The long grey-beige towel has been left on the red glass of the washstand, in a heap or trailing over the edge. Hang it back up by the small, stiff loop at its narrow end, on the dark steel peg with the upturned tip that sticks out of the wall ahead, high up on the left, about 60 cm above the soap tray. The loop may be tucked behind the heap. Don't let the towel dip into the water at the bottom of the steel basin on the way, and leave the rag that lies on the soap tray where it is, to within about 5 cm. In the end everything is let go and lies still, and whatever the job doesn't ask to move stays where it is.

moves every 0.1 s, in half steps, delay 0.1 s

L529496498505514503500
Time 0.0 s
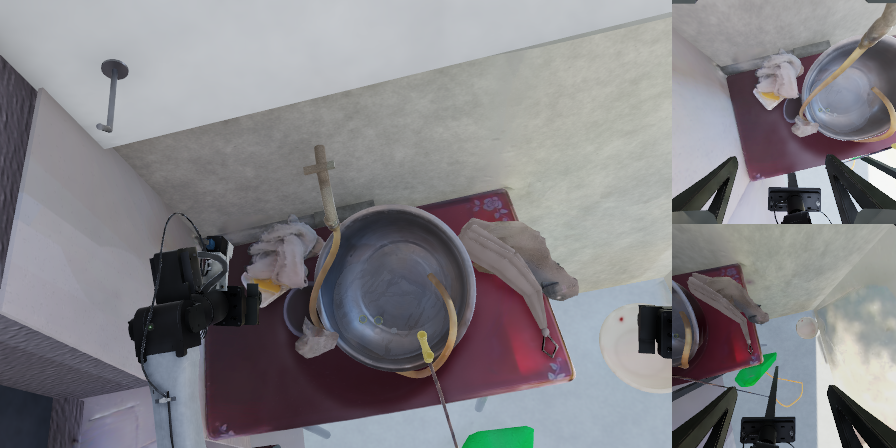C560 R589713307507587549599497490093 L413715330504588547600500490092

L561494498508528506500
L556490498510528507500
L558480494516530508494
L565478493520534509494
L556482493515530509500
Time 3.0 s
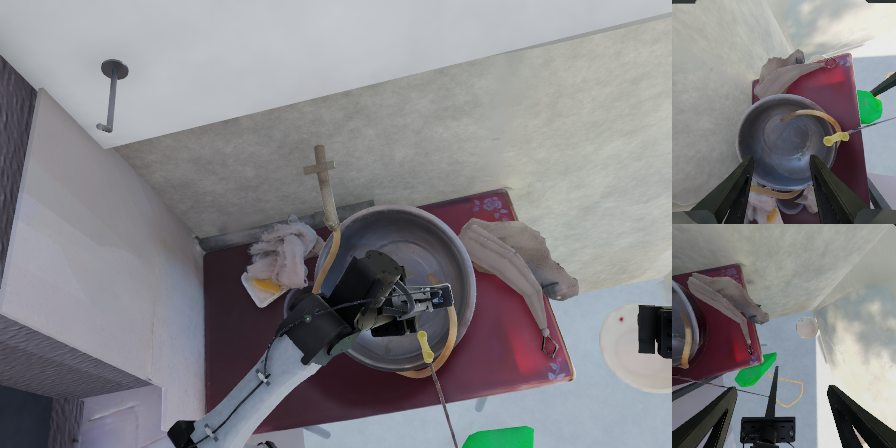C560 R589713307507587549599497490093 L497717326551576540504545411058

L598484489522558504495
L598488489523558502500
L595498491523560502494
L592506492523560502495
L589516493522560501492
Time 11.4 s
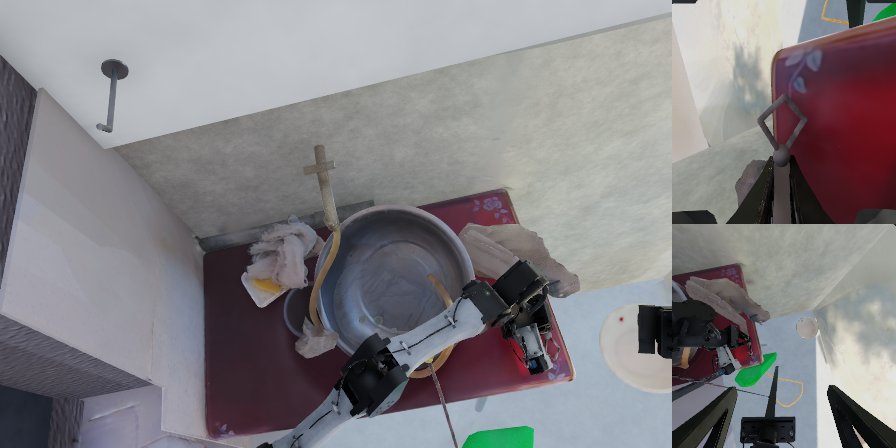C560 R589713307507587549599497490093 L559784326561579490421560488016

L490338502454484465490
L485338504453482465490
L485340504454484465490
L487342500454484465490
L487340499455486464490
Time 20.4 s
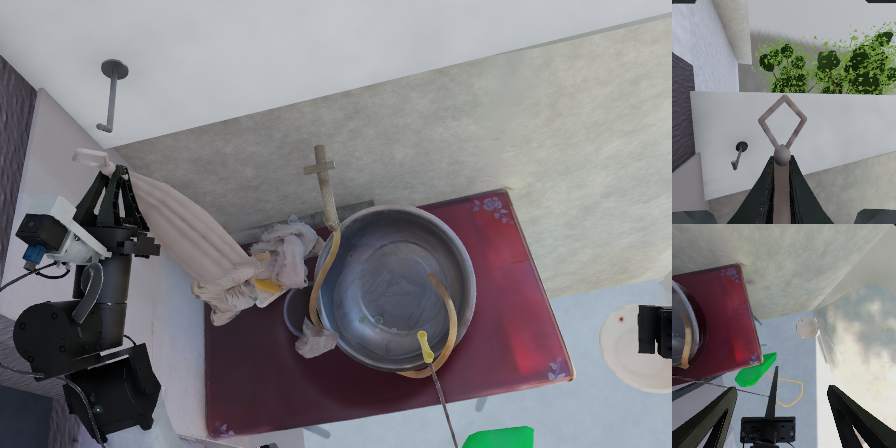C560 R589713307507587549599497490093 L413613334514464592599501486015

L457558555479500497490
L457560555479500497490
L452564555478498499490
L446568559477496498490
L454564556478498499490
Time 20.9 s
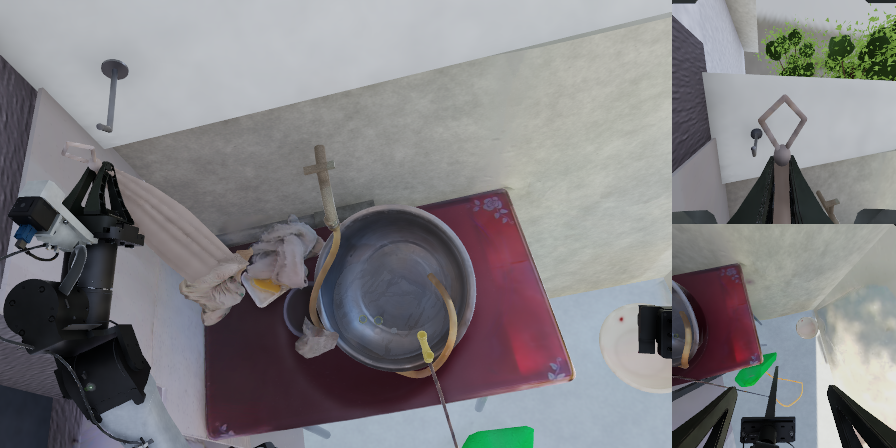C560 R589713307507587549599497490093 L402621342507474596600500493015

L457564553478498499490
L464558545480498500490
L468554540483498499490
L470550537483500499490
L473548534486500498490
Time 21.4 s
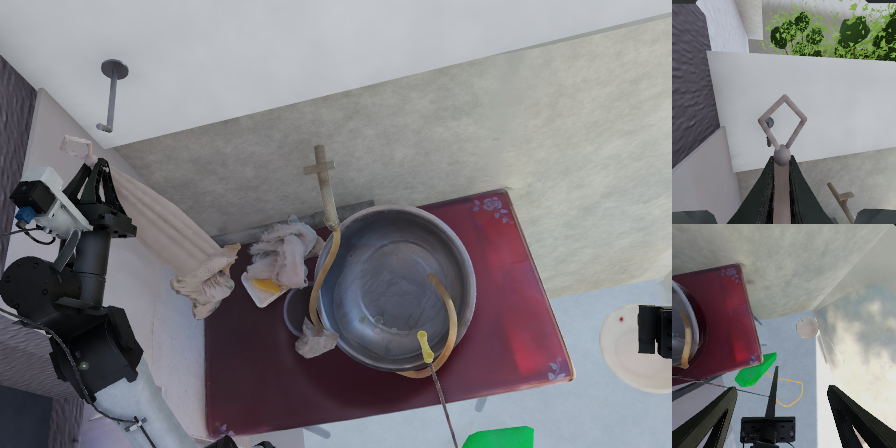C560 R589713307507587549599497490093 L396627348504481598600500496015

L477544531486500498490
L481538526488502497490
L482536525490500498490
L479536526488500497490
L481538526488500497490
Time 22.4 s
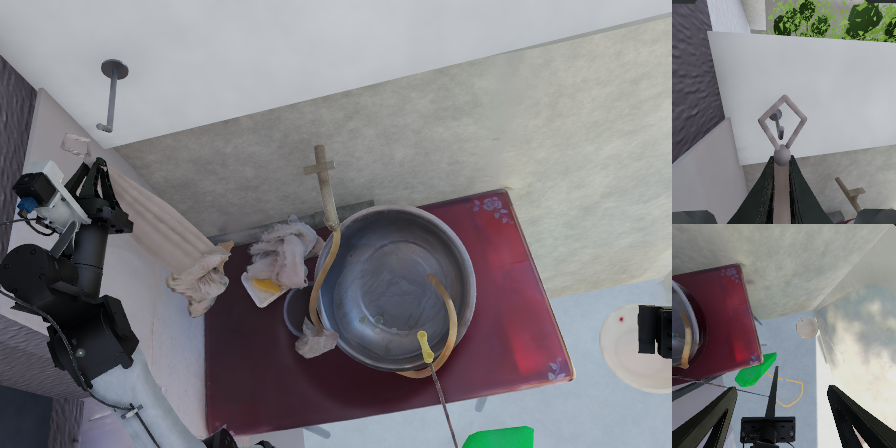C560 R589713307507587549599497490093 L391632352501486599600501499015

L492526516493502497490
L493524514493504497490
L497518512495502497490
L499510506
L502504501
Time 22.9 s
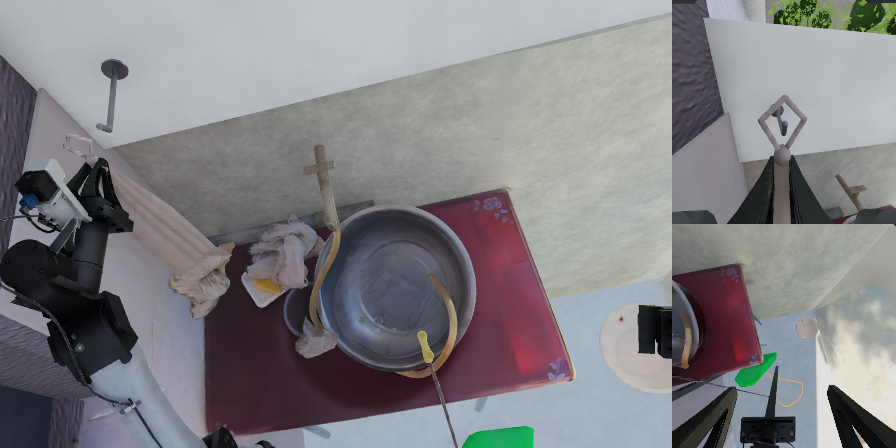C560 R589713307507587549599497490093 L390635354501489599600500499015

hold
hold
hold
hold
hold
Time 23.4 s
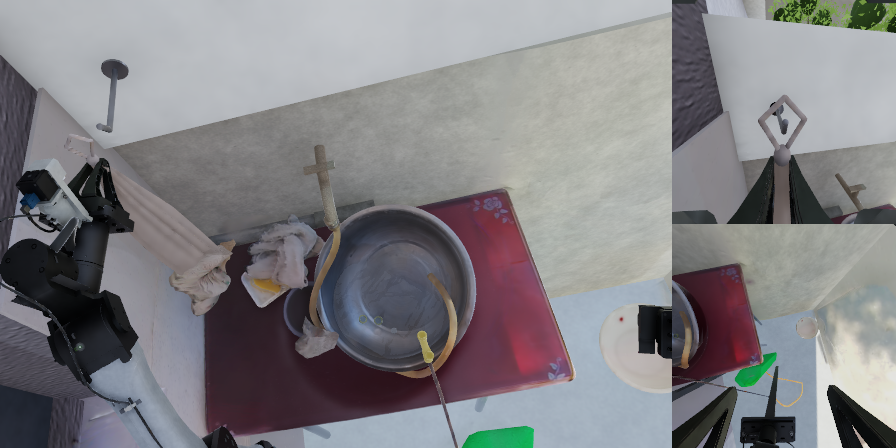C560 R589713307507587549599497490093 L390635354502489599600499498015

hold
L504504515496502500490
L503510530493502501490
L502506543493500501490
L506500545496500505490
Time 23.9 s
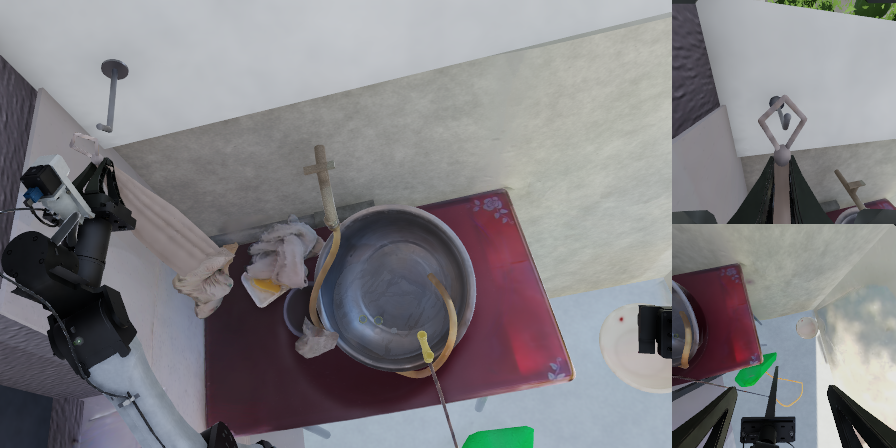C560 R589713307507587549599497490093 L389639357502495600600497497015

L506492538497498505490
L503490532499496506490
L501494521502496505490
L498500514502494505490
L496506509502494505490
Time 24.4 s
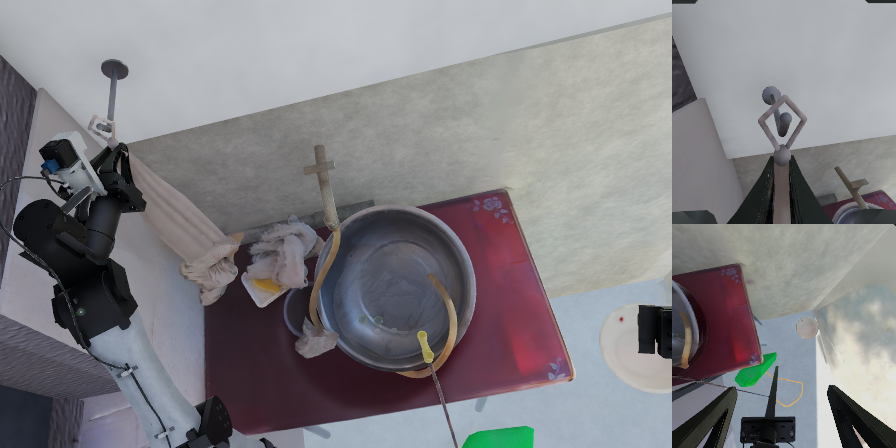C560 R589713307507587549599497490093 L390643366505501600600497495015

L495516511500496504490
L497516512
L501500503507496503490
L503490495509496504490
L500490496508494502490
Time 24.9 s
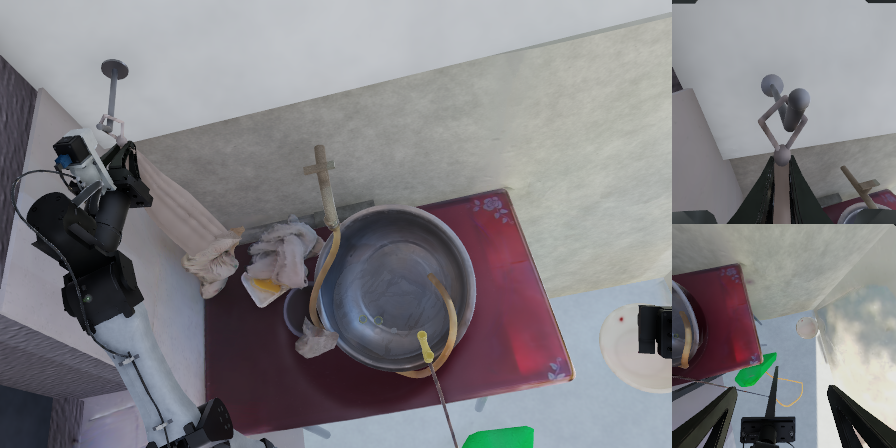C560 R589713307507587549599497490093 L389648371505502600600499495015

L498492499508494502490
L498494504509494500490
L498496504507494499490
L498498504505494498490
L500498500504496497490
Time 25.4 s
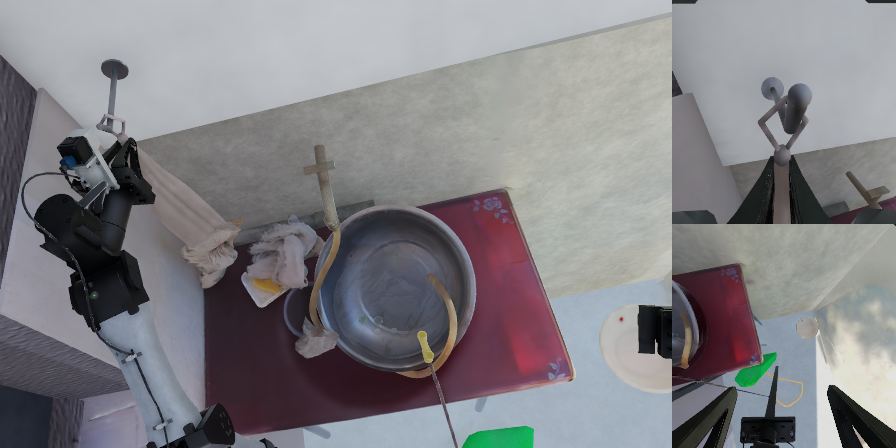C560 R589713307507587549599497490093 L389649373504497600600501496015

hold
L500498496
L500498496
L500498496
L500498496
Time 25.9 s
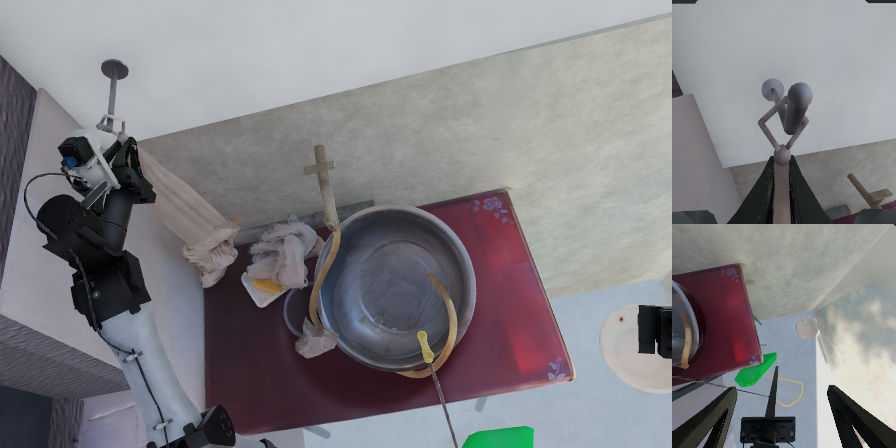C560 R589713307507587549599497490093 L389649373504496600600501496015

hold
hold
hold
hold
hold
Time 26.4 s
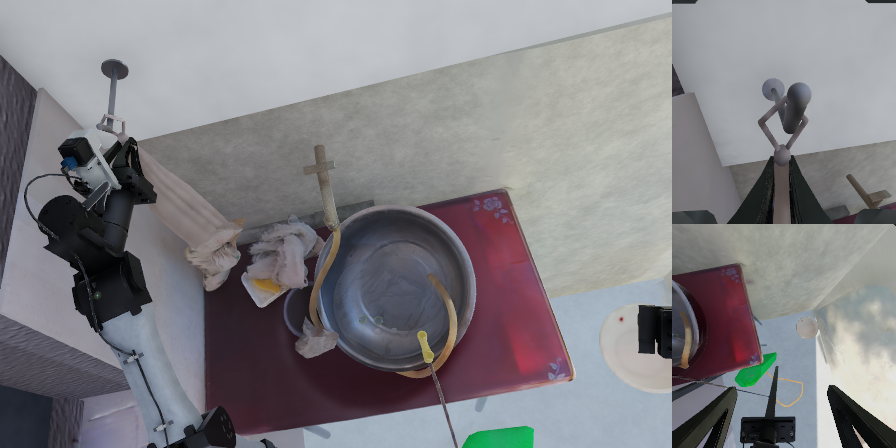C560 R589713307507587549599497490093 L389649373503496600600500497015

L498498499500498500531
L498498499500498500531
L500498500500500500522
hold
L503498499
L503498499
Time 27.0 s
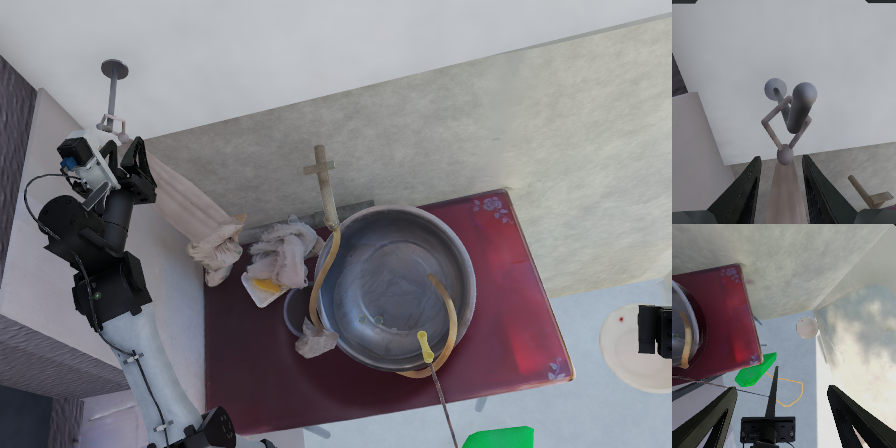C560 R589713307507587549599497490093 L389649373502497600600499498044

L503496499
L503496499
L507502470502502501513
L512508442502500501513
L515506441502502501507
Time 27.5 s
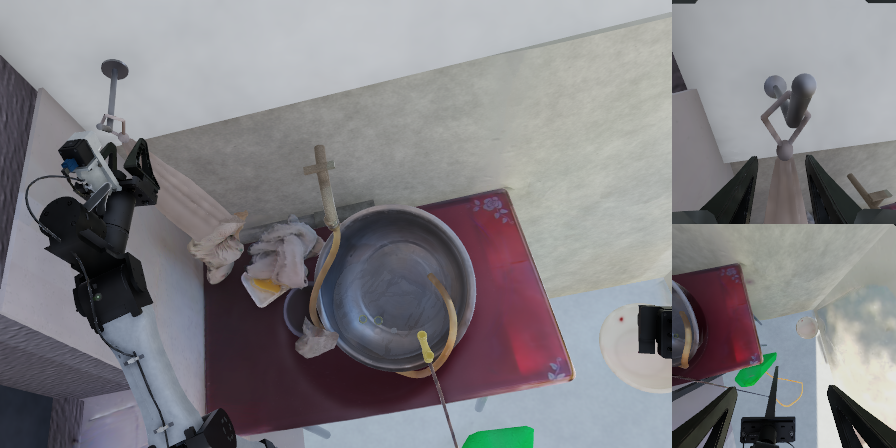C560 R589713307507587549599497490093 L389650371502498600600499498054

L513500435504502502513
L507508443502502501513
L503524451498502499506
L500520471
L500518476498502499513
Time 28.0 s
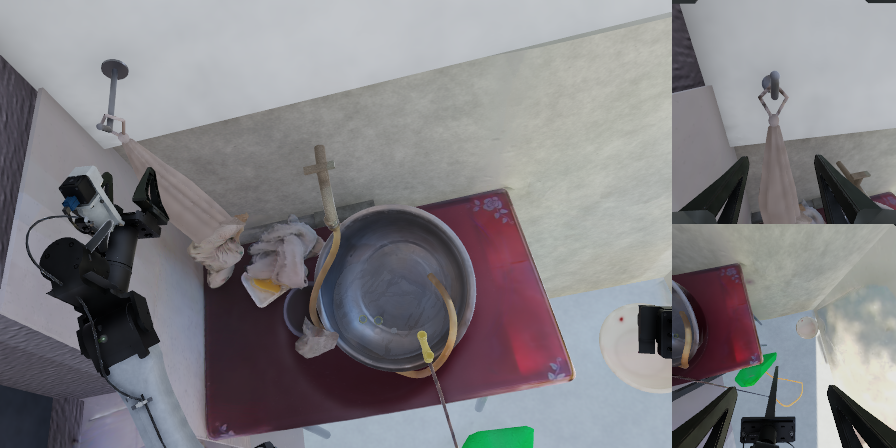C560 R589713307507587549599497490093 L393650358502495600600500498070

L499518479498502499513
L499518479498502499506
L500514480
L500512482
L498512486
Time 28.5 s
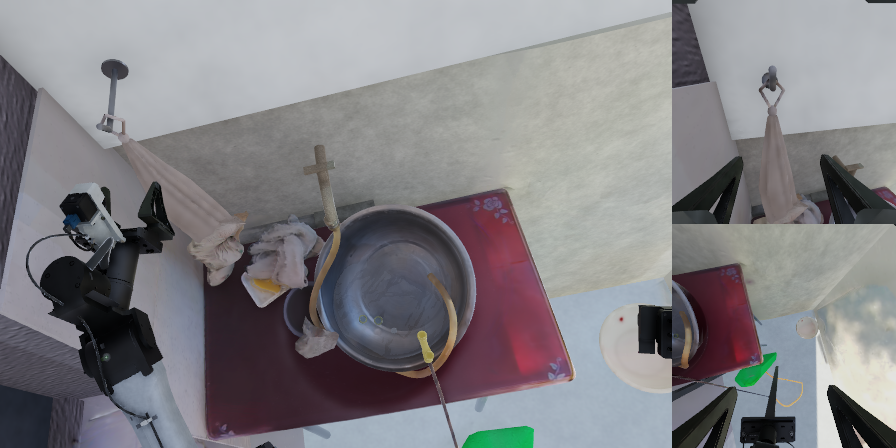C560 R589713307507587549599497490093 L393651352502495600600500498082

L497514488
L499514488
L497514492
L497512496
L495514502
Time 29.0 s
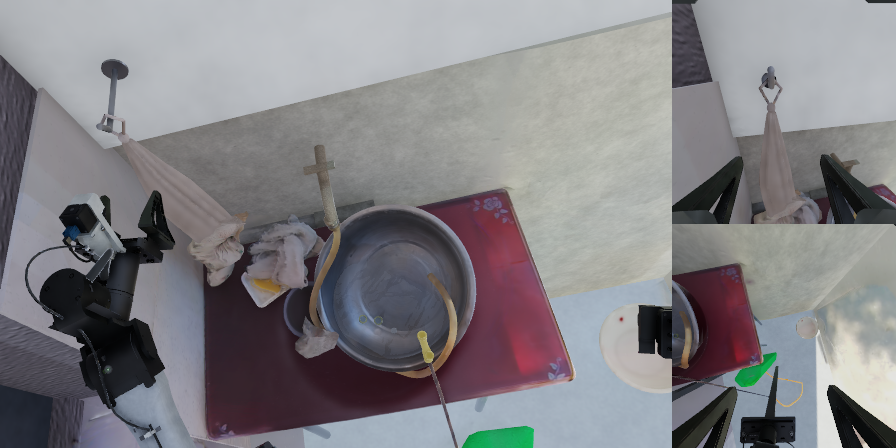C560 R589713307507587549599497490093 L394651349502495600600500498082

L493514506
L493514506
L493514506
L496510505
L496506503
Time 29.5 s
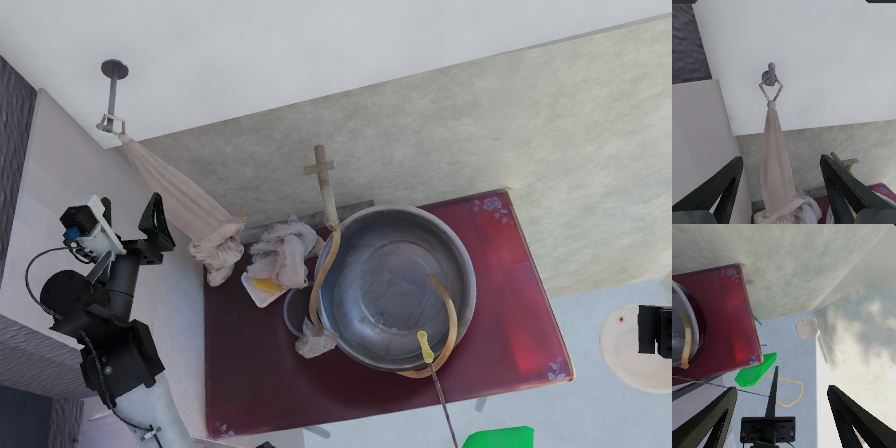C560 R589713307507587549599497490093 L394653349503496600600500497082

hold
hold
hold
hold
hold
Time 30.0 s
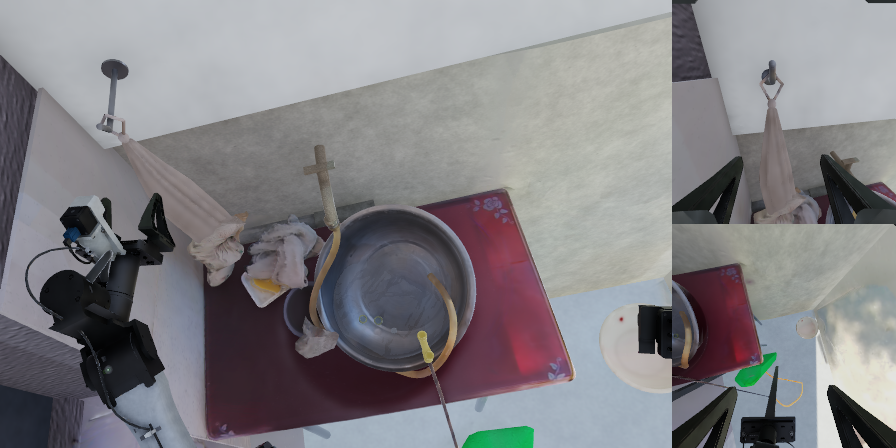C560 R589713307507587549599497490093 L394653349503496600600500497082

hold
hold
hold
hold
hold
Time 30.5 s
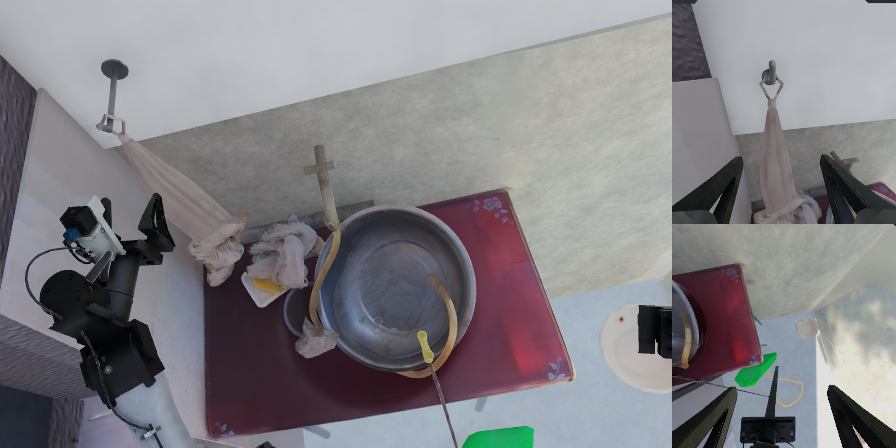C560 R589713307507587549599497490093 L394653349503496600600500497082

hold
hold
hold
hold
hold
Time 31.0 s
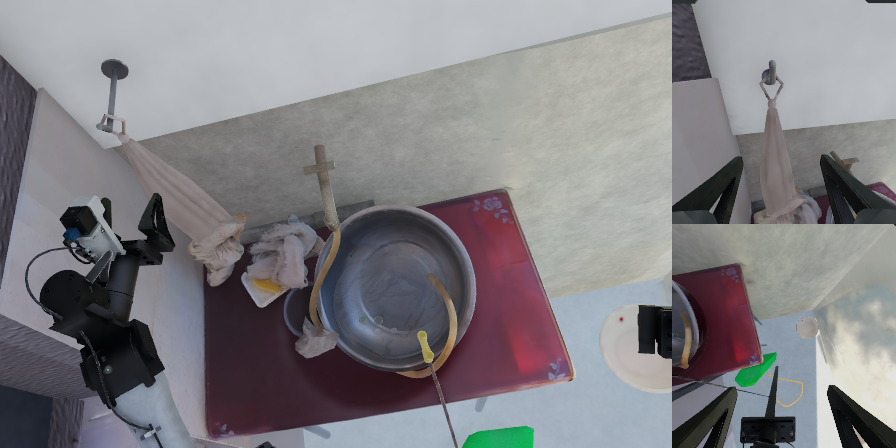C560 R589713307507587549599497490093 L394653349503496600600500497082

done
